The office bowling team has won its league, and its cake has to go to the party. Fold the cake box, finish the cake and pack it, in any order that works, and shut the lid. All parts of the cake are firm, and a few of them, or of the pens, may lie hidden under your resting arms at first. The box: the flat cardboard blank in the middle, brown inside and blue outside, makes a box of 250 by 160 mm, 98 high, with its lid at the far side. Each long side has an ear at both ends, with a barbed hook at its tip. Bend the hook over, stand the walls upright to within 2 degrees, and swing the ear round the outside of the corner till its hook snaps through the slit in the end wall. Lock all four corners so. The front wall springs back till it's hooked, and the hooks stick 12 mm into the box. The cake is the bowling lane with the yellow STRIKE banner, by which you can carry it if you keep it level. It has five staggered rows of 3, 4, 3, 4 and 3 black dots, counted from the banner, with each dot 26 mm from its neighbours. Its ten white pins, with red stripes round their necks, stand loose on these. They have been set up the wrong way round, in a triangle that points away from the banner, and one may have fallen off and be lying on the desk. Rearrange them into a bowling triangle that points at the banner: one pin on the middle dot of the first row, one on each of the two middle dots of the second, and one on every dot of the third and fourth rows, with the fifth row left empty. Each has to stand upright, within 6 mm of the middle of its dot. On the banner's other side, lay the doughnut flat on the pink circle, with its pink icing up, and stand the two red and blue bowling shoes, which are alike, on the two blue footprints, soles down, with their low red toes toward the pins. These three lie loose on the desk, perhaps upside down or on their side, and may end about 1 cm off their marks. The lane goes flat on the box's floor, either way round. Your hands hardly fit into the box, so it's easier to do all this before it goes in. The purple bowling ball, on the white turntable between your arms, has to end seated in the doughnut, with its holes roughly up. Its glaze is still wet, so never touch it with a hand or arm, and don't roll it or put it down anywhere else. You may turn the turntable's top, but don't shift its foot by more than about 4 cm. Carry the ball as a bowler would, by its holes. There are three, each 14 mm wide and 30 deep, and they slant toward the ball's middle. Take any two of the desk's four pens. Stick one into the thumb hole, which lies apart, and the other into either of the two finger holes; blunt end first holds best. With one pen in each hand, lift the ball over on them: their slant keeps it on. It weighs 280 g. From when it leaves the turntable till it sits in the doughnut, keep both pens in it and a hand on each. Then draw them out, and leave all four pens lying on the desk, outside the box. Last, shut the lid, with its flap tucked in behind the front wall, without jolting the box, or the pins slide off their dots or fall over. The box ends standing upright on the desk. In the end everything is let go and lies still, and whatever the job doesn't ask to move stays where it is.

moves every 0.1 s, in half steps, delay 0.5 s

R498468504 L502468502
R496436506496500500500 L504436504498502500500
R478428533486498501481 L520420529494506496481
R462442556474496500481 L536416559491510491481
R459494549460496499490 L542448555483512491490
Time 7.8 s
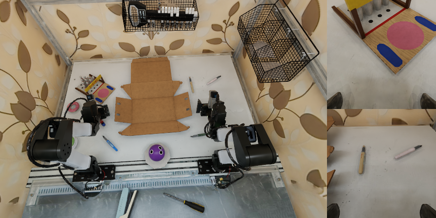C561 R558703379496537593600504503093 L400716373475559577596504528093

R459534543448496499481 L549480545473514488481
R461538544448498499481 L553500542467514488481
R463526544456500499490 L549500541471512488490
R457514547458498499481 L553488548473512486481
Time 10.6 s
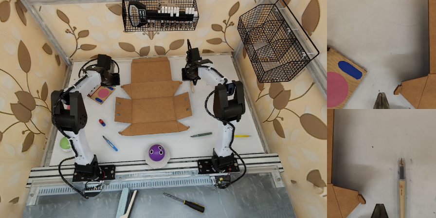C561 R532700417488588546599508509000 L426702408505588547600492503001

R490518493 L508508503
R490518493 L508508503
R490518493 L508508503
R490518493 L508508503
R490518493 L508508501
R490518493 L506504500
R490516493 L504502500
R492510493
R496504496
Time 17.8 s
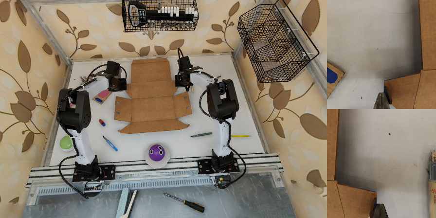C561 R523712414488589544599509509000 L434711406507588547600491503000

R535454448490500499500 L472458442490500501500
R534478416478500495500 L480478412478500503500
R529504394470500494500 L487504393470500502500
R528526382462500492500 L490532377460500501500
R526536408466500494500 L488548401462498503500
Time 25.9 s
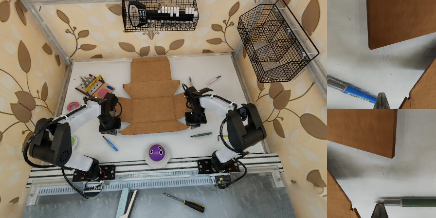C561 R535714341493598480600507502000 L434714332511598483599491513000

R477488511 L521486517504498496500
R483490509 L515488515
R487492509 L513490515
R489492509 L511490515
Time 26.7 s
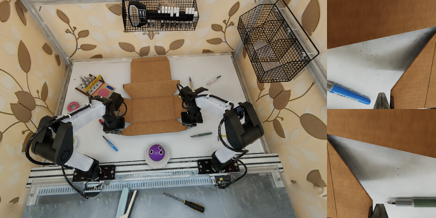C561 R531713341494598480600507502000 L439713332510598483599492514000

R489490509 L511490515506502496500
R489492509 L511490515506502496500
R489492509 L509490517506500496500
R489492511 L509490515506500496500
R489492509 L509490515
R487490511 L511488517506500496500
R483488511 L513486517
R481486511 L515486517506500496500
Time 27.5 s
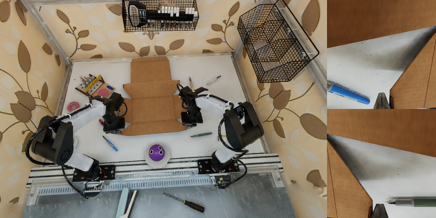C561 R531713341494598480600507502000 L439713332510598483599492514000

R481486511 L515486515
R483488509 L513488511
R485490511 L511488513
R483490511506502502500 L511490513
R483490513506502502500 L511490515
R483490513506502502500 L511490515
R485490513506502504500 L513490517506500496500
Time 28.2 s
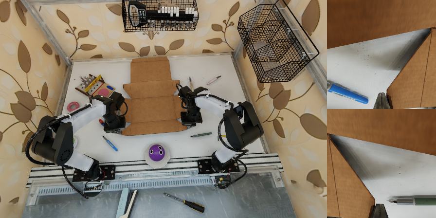C561 R530713341494598480600506502000 L440712332511598483599492514000

R485490515508500505500 L513490517506502496500
R483490515508500505500 L511492517506502496500
R483490515508500505500 L511494515504500496500
R483490515508500505500 L511494515504500496500
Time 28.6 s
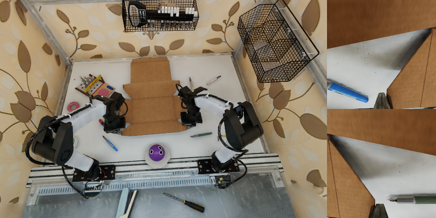C561 R530712340495598479600506501000 L440712332510598483599492514000

R483490515508500505500 L511494515504500496500
R483490515508500505500 L511494515506500496500
R485492515506502504500 L511496515506500496500
R485492513506502504500 L511496515506500494500
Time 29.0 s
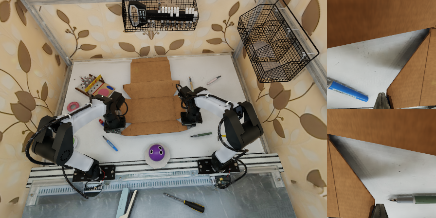C561 R530712340495598479600506501000 L440712332510598483599492514000

R487494511506502504500 L513496515504500494500
R489498509504502504500 L515496513504500494500
R489498509504500506500 L515496513504500494500
R489498509504500506500 L515494515504500494500
R489498509504500506500 L515494515504502494500
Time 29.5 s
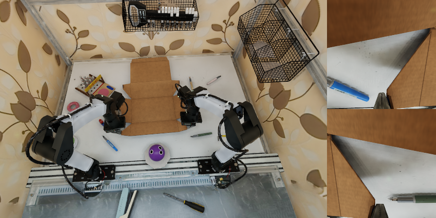C561 R530712341495598480600505502000 L440712332509598483599493514000

R489498509504500506500 L515494513504502494500
R489498509504500506500 L515496513507502492500
R489498509504500506500 L515496513507502492500
R489498507504500506500 L515496513507502492500
R492496505 L513496513506502494500
R492496505 L513496513504502494500
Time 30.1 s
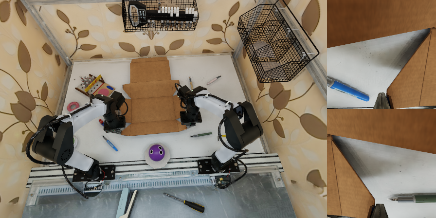C561 R530712341495598480600505501000 L439712332509598482599494514000

R492496505 L513494511504502494500
R492498505 L513494511504502494500
R492498505 L513494511504502494500
R492498505 L513494511504502494500
R492498505 L513494511504502494500
R492496505 L511496509504500494500
R492496505 L511496509504500494500
R492498505 L511498509504500494500
R492498505 L511498509504500494500
R492496503 L511498509504500494500
R492498503 L511498509504500494500
R492498503 L509498509504500494500
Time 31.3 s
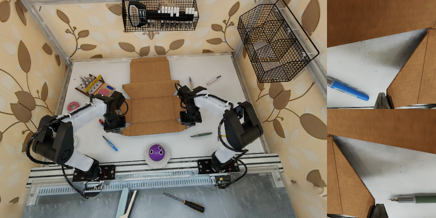C561 R529712341495598481600505501000 L440711333509598483599494514000

R492496505 L509498509504500494500
R492496503 L509498509504500494500
R492498503 L509498509504500494500
R510496507 L491496507504500494500
R528494508 L474496506504500494500
R531472512 L467472510
R531448512 L461452507
R534444528504498506500 L455450521502502498500
R539452545507498513500 L444458534506502494500
R544472537503498510500 L440476528502500494500
R539482543505496512500 L444486532505502492500
R533486552507494518500 L449492541507506488500
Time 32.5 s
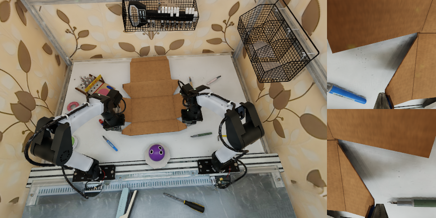C561 R530710344490598483599510500000 L440709336516598488598486514000

R529492552505494518500 L453498539505506488500
R532498560507496520500 L451502549507504486500
R528498562509494523500 L452500555511504483500
R524498556509494521500 L455500549511504485500
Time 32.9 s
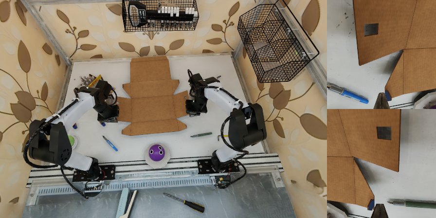C561 R533702354480598491598520499000 L436702346525597497596476515000

R524502558509494523500 L457506549511504483500
R519508549507494520500 L463512544509504485500
R519512545507494520500 L465516542507504484500
R516512529503496514500 L470514526505502490500
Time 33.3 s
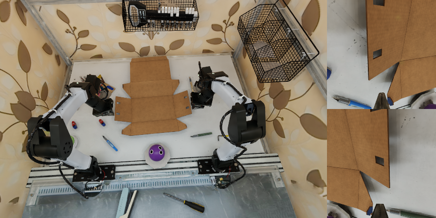C561 R536700365468595497595532500000 L430699355535594504593465513000

R511520511499496508500 L480524507
R508528499 L484532493
R509536491 L483542487492502503500
R511540487492498497500 L481550479488500505500
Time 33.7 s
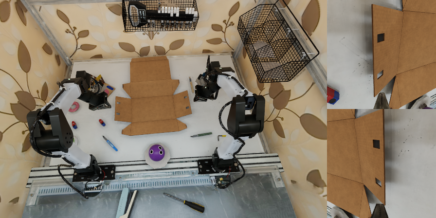C561 R539699376456590503590544503000 L425698366546588512588453509000

R513544481490500497500 L482554473486500505500
R515546479488500495500 L480554469486498505500
R516542477488500495500 L480548471486498505500
R511536483490500495500 L484542475488498505500
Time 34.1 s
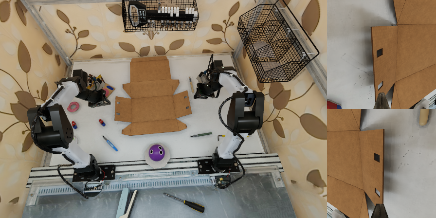C561 R539700380450587506587549506000 L424698371550585517585448505000

R507530484492500495500 L487536479488498505500
R509528485492500495500 L487534477488498505500
R509528481490502495500 L486534475486498507500
R512528477488502495500 L484534471484496507500
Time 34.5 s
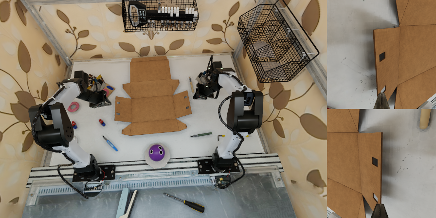C561 R539702381450586506586550507000 L424701371551584517585448504000

R512528475486502495500 L484534471484496505500
R512528475486502495500 L484534471484496505500
R514528475486502495500 L484534471484496507500
R512528475486502495500 L484534469484496507500
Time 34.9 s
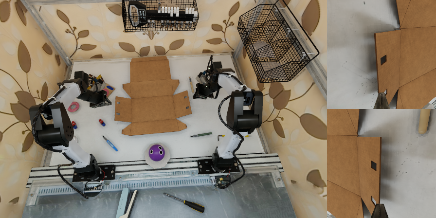C561 R539703382450586508586550508000 L424702372551584519585448503000

R512526475486502495500 L484534469484496507500
R514526475486502495500 L484534469484496505500
R514528475486502495500 L484534467484496505500
R512528475486502495500 L484534467482496507500
R512526475486502495500 L484534467482496507500
R514526475486502495500 L484532467482496507500
R500500500500500500500 L500500500500500500500
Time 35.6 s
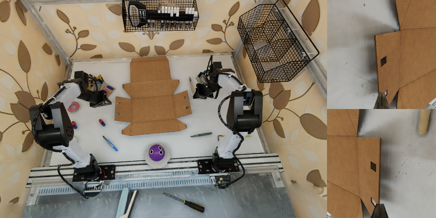C561 R539703382450586508586550508000 L424702373551584519585448503000

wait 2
R504502496 L490506493
R505504492 L490506493496498504500
R505504492 L496502498498500502500
R505506492 L500500500500500500500
R505506492
R505506492 L496504496
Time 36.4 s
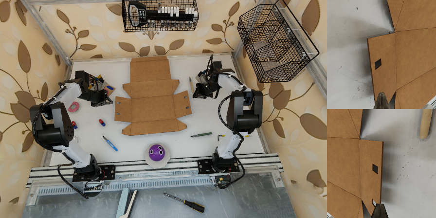C561 R539703383449585510586551509000 L426701374553582520584446500000

R505506492 L492506493
R505506492 L491508491496498504500
R505506492 L491508491496498504500
R505506492 L491508491496498504500
R505506492 L491508491494498504500
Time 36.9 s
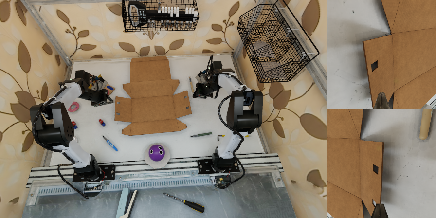C561 R539703383449585510586551509000 L427700374554581521583445498000

R504504494 L491508491494498504500
R504504496 L491508491494498504500
R504504496 L491508491494498504500
R504504498 L491508491494498504500
R504504498 L493508491494498504500
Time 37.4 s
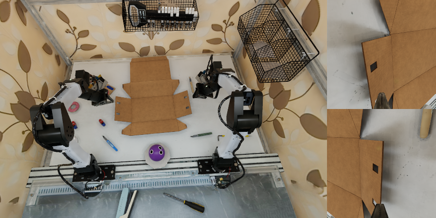C561 R539703383449585509586551509000 L427700375555581522583444498000

R504504498 L493508491496498504500
R504504498 L494508494
R504504498 L494508496
R504504498 L494508496
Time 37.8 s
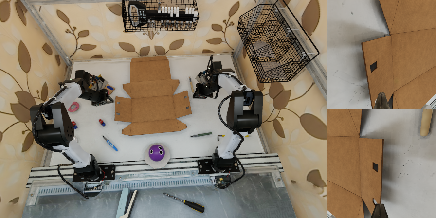C561 R539703383449585509586551508000 L427700375555581522583444498000

R504504498 L492508495
R504504498 L492508495
R504504498 L494508496
R502504498 L494508496
L494508496
L494508496
L492508495
R500502500 L494508496
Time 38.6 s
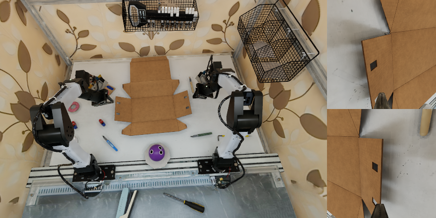C561 R539703383449586509586550508000 L427700374555581521583444499000

R500500500 L494506496
L496506496
L496506496
L496506496
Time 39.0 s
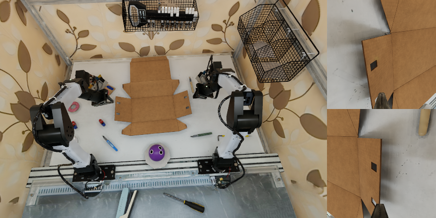C561 R539703383450586509586550508000 L427700374555581521583444499000

L496506496
L496506496
L496504496
L498504496
L498504496
L498504496
L498504496
